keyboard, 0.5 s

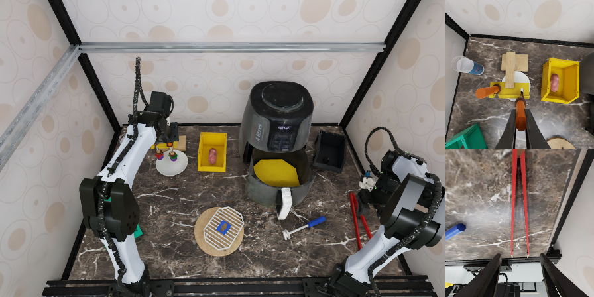R 522 801 357, -1 97 -23, 100 0 -8, 60. L -198 659 590, -5 84 55, 100 0 9, 15. Camera 884, 0 78 63, 100 -1 0

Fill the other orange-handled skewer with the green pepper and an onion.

R> x1 L> a1 f2 w24 x15
